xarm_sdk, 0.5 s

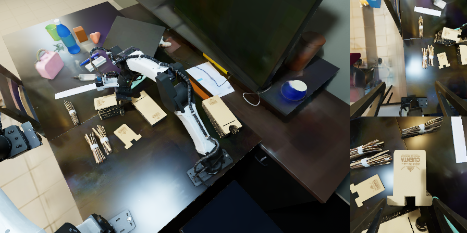R 474 -31 99, 11 50 -86, 98 -22 0, 94. L 273 278 303, 47 0 -89, 3 -100 2, 94. Camera -111 23 767, 45 -29 -85, -53 -85 1
right.set_servo_cartesian([474.1, -30.8, 98.7, -179.8, -30.7, 77.3])
right.set_gripper_position(846)
left.set_servo_cartesian([272.9, 278.4, 303.0, 179.0, -27.7, 2.3])
left.set_gripper_position(850)

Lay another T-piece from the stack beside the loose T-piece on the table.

right.set_servo_cartesian([475.5, -31.0, 102.3, -179.9, -30.7, 77.4])
right.set_gripper_position(850)
left.set_servo_cartesian([272.8, 278.4, 303.2, 179.0, -27.7, 2.3])
